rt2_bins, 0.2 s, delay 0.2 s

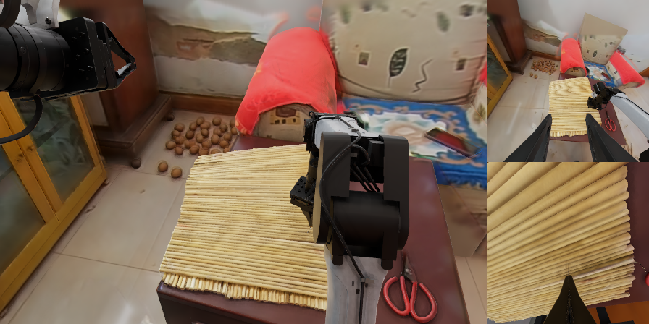R 418 -151 56, -1 0 -100, -35 -94 0, 1. L 258 142 462, 89 -14 -44, -2 -96 26, 50. Camera -97 -87 631, 76 14 -63, 18 -98 0

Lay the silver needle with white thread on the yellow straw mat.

0 128 128 123 128 128 128 255 128 128 128 128 128 128 121
